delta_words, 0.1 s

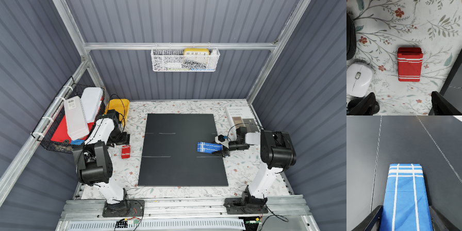R 257 850 428, -86 49 13, 15 0 99, 61. L -304 793 415, -4 100 0, 99 4 14, 78. Camera 887, 0 78 63, 100 -1 0

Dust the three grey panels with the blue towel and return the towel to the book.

R right 35 up 1 near 23 tipright 1 close 7 L right 0 open 1
